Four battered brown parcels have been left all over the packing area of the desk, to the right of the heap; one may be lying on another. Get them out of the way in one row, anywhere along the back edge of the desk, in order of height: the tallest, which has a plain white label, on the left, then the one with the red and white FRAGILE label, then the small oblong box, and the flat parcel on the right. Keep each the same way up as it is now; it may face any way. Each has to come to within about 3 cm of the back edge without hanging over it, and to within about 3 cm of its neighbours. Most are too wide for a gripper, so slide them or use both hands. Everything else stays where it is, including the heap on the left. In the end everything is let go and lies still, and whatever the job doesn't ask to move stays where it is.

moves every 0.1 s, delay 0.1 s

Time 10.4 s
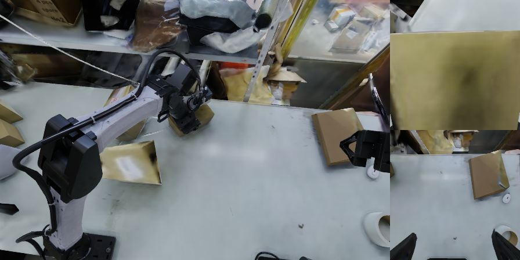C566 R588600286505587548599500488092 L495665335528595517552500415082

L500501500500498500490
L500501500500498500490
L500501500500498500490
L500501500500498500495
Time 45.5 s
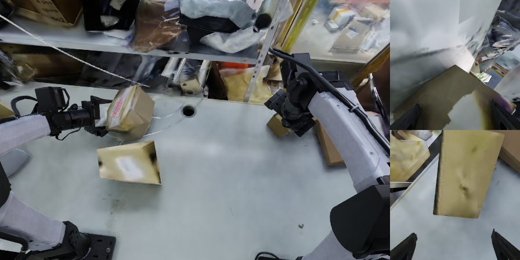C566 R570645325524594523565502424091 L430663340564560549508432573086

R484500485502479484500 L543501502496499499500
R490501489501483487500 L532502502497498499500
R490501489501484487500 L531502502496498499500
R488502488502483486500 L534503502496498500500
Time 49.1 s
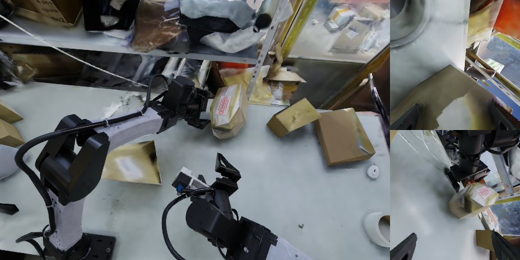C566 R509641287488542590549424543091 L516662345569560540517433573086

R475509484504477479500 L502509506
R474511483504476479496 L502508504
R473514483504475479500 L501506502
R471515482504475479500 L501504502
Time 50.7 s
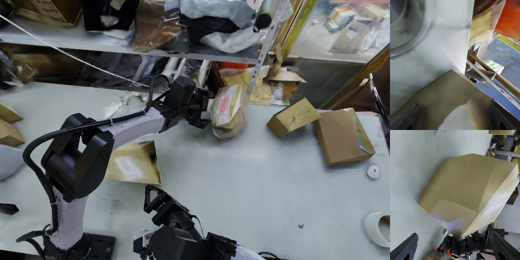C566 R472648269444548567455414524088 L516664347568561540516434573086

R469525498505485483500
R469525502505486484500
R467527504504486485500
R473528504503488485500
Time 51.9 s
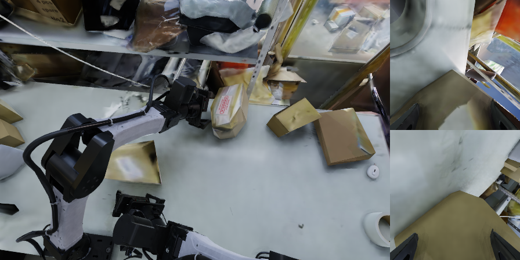C566 R453659270444558558428430501088 L516664346568561540516434573086

R493519506500496494500
R495517506500497495500
R498516505500498496500
R498515506499498497500
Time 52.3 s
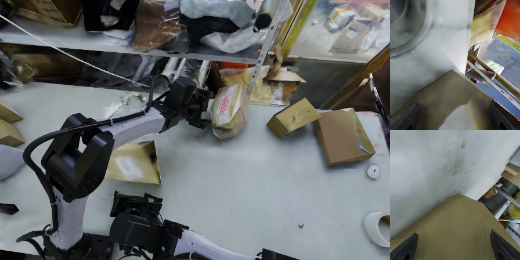C566 R452660270444560558427432499088 L516664346568561540516434573086

R498515505499499497500
R498515505499499497500
R498514505499499497500
R498515505499499497500
R497515505499498497500
R498515505499498497500
R498515505499499497500
R498515505499499497500
R498515505499499497500
R498515505499499497500
R498515505499499497500
R498515505499499497500
R499512504
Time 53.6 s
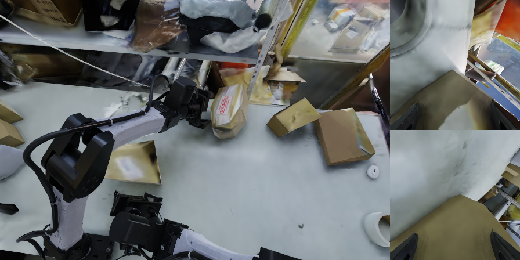C566 R452662271445560558426433499088 L516664346568561540516434573086

R499506502
R498501501
R498500501
R498500501
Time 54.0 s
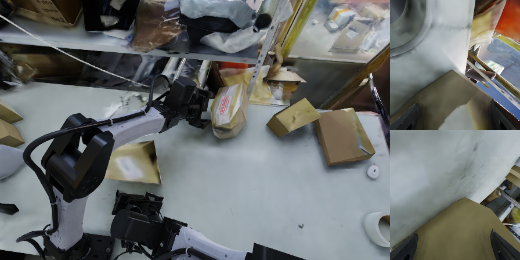C566 R452664271446562557425434499088 L516664346568561540516434573086

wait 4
L509499499
L518497498500501499500
L526497500
L531498501
L522498501
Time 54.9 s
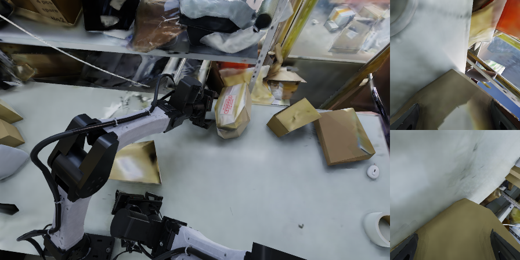C566 R451664272445562557424434499088 L521664346568562540517434573086

L518499503
L516500504
L518501505
L514501502
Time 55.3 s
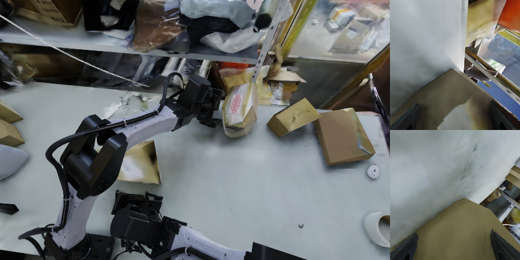C566 R451664272445562557424434499088 L527664347569561539517434573086

L512501502500499500500
L511501502
L512501503
L512501502
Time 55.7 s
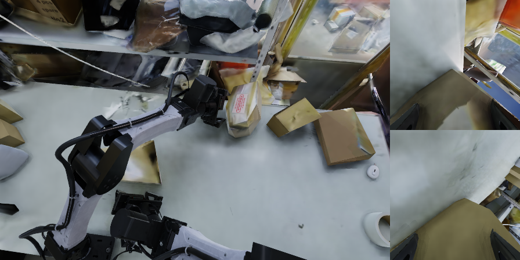C566 R451664272445562557425434499088 L530664348568562539517435574086

L512500503
L511501503
L509500502
L506500501
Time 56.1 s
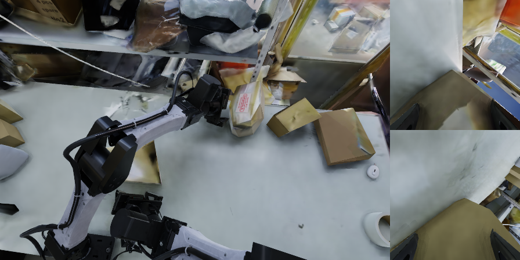C566 R451664272445562557425434499088 L533664349568562539517435574086

L504500500
L504500500
L503500500
L503500500
L503500500
L503500500
L503500500
L503500500
L503500500
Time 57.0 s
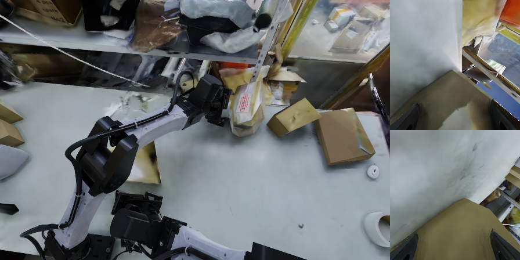C566 R451664272445562557425434499088 L533664349568562540516434574086

L502500500
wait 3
L493498499
L485496498
L475489495502502502500
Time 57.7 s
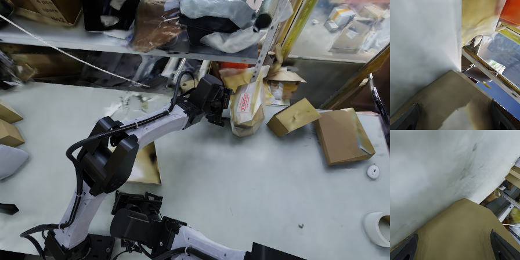C566 R451664272445562557425434499088 L534665349568562540516434574086

L465478493503503503500
L462459492507506503500
L458449494509507503500
L458454496510507503500
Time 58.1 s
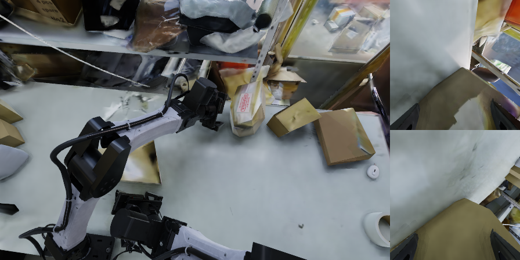C566 R451664272445562557425434499088 L527663344567564537522435573086

R501499507501501500500 L458460492509508504500
R502498514501502500500 L458465487508509505500
R503497520502504500500 L458465484509509506500
R503498515502503500500 L467470490508507504500
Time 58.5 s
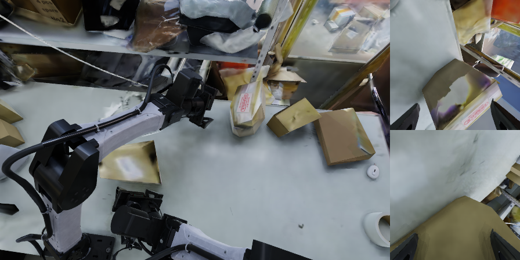C566 R452664274446561558425434500088 L517652341566565537529432567086

R501499512 L467469489508507503500
R500500511 L464471486508508504500
R500500514 L458469482508508506500
R501500513 L467471488508507504500
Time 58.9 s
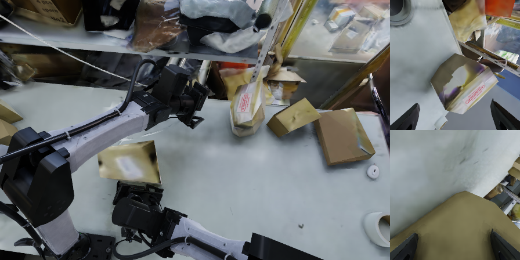C566 R452663278447561559425434500088 L509645337566566536537430561086

R502500517500502499500 L467470487509508503500
R502499520 L464475483508508504500
R502499523501504499500 L458474480508509506500
R503500517501503499500 L467476486508507504500
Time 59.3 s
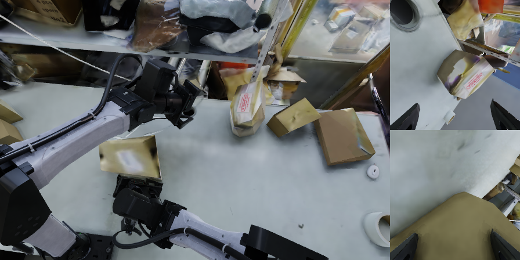C566 R451663284447560560426433501088 L500636331565567535545428553086

R504502519500504499500 L467475485509508503500
R504502523500504498500 L463480480508508505500
R505501529500505498500 L457479477509509506500
R506501523500505498500 L467480484509507503500
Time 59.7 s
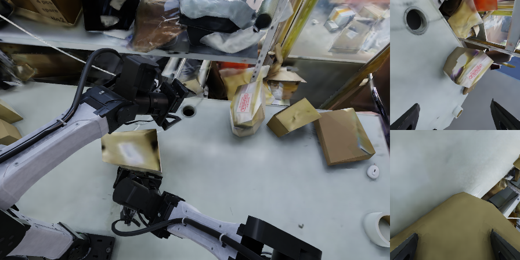C566 R451663289448560561426433503088 L493630327564568535551427546086

R505501520500504499500 L466482482510508503500
R505502519500504499500 L462489478508509505500
R505502522500504498500 L456489474509509506500
R506502518500504498500 L467488481509508503500
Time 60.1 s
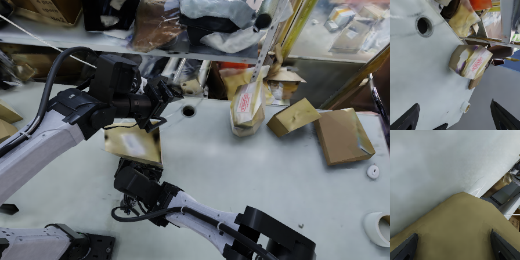C566 R451663296451560563426433506088 L484624322564568536557427537086

R506501516501504498500 L467490479510508503500
R505501514500503498500 L463497476509509504500
R505502516500504498500 L456499471509509505500
R506502514500503499500 L468496478509508503500
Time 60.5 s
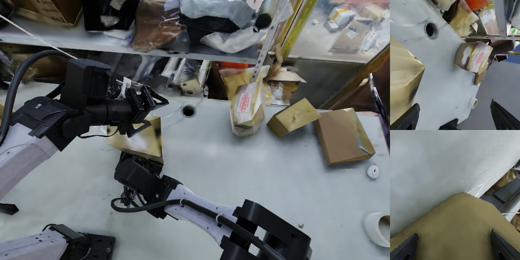C566 R451663300452560564426433508088 L474621316564567538562426527086

R506502511500503499500 L469498477510508503500
R505502508 L466503474509509504500
R504501507 L459506469510509505500
R505502506 L471502477510508503500
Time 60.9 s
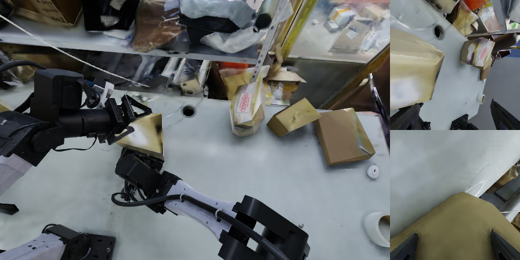C566 R451663303453560565426433509088 L464619310564566539566427518086

R504501497 L472504476511509503500
R503499490 L468509474511509503500
R502498483 L461512470512510504500
R504498485 L474507477511509502500
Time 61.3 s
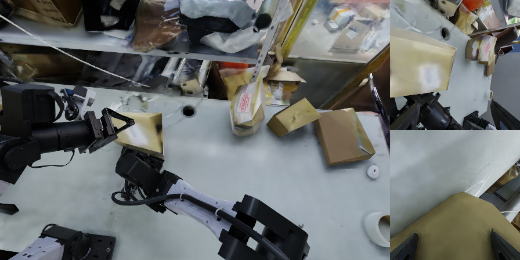C566 R452663303453560565426433509088 L453620303563565542569428508086

R509496480500504500500 L477511480513511502500
R514494475499506502500 L473518479515511503500
R516489475499508504500 L470521478515511503500
R518477472499512510500 L475524484519513503500
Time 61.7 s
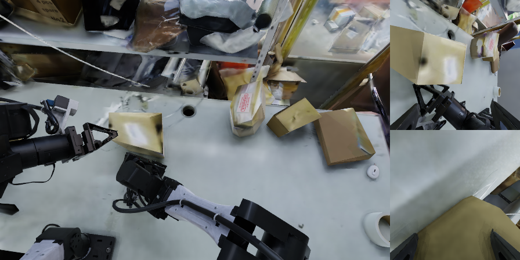C566 R454666299457563565424436512088 L443623298563562546571430497086

R523471468499515513500 L479529490523514502500
R521474473499514512500 L486525492519512502500
R525474477499516513500 L490526495521512502500
R533475479498519514500 L489528500524512501500
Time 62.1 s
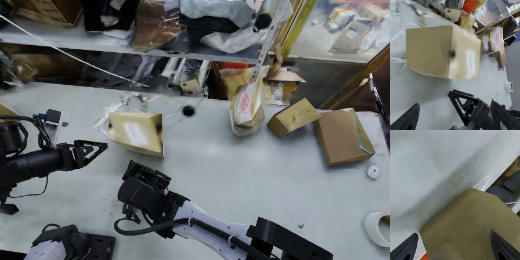C566 R459662291459560569432430521088 L435632297565557551573434480086

R530478483498516512500 L492527497518509500500
R531475485497517514500 L494529497518509500500
R537476486496519514500 L493532501521509500500
R533482487497516511500 L495527498517507499500
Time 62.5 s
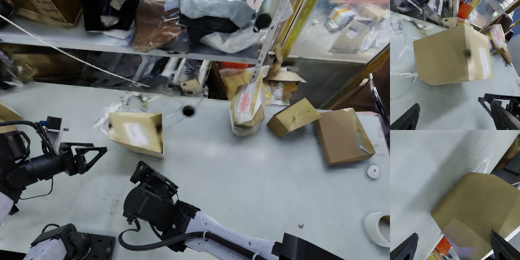C566 R468656287464558573444424532088 L430641300567548557573443462086

R533479489497517513500 L497530497516507498500
R537480489496518514500 L495530502520507499500
R533483490497515512500 L497528498514506498500
R533479493497516514500 L499530496514506497500
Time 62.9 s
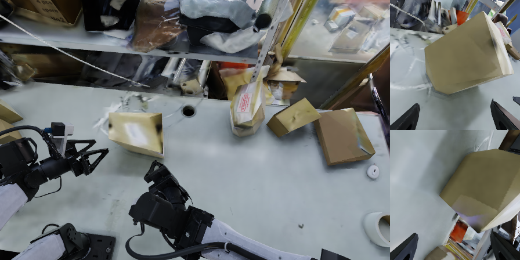C566 R477651285469558576458421544088 L427651304569538561571453448086

R539481494496518513500 L497530501519506498500
R535485495497516511500 L499528496513505496500
R536481496497518514500 L504518487504504495500
R543482498496520514500 L504503487502503496500
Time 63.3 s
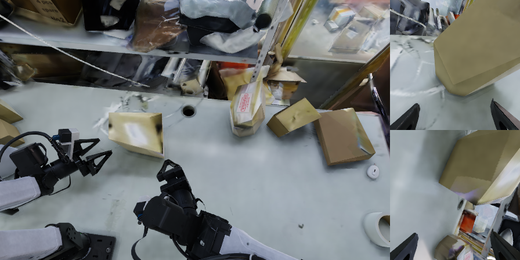C566 R485646283473558577472419551088 L425661308572529563569464438086

R538485498497517512500 L502497489503502497500
R537483499498518514500 L501498490502501498500
R542485498496519514500 L501499490
R537489498497516511500 L501499491
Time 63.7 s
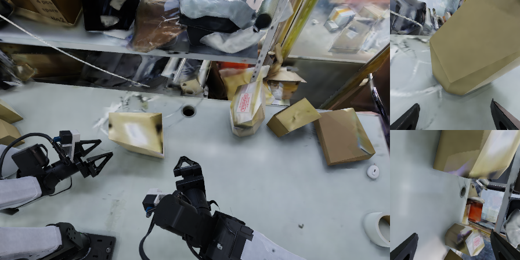C566 R495640283479559578490419558088 L426661307573527562568464436086

R536485499497517513500 L501499491
R540486498496518513500 L500499491
R534488498497516512500 L501499491
R533484498498517515500 L501499491
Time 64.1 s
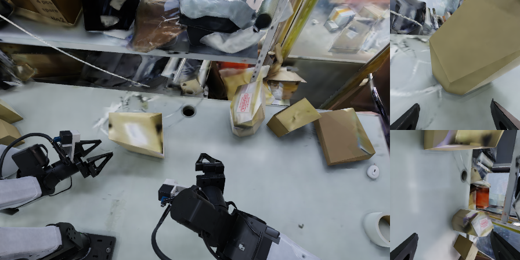C566 R506636284486561578507422562088 L426661307573527562568463436086

R538485497496518515500 L500499491
R531488498497515512500 L500499491
R530483498497515515500 L501499491
R533482497496516516500 L500499491
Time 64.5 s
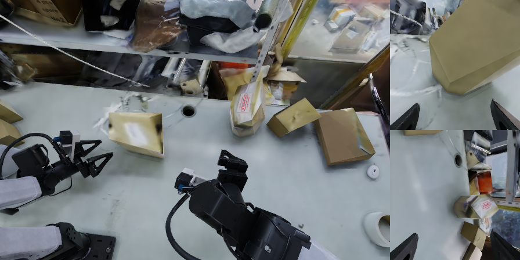C566 R517633284493563577525426563088 L426661307573527562568464436086

R527482498498514514500 L500499491
R525477499499515517500 L500499491
R530479498497516516500 L500499491
R526483498498514514500 L500499491
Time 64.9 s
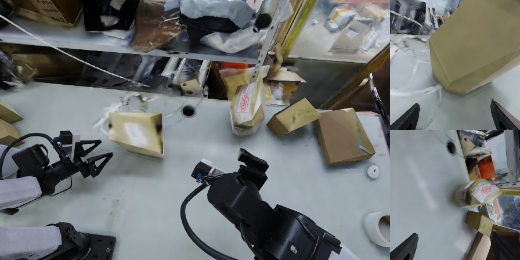C566 R527629285498566575541432561088 L426661307573527562568464436086

R526479498499514516500 L502499492
R531480497497516516500 L502498494
R525483497498513513500 L501497497
R524481498499514515500 L500497498
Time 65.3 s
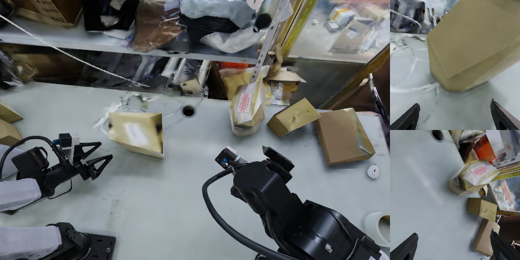C566 R537624285503569572558440555088 L426661305574526562567462436086

R529482497497515516500 L500498499
R524485496498513513500
R523481496498513514500
R528482495497514515500
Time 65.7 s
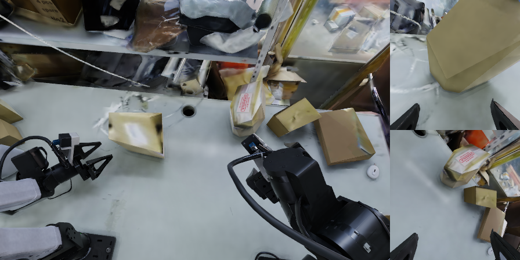C566 R546620286506572569572449547088 L426661305574526562567463436086

R523485497498512513500
R522484496498512514504
R527484494497514515500
R521486496498511512500
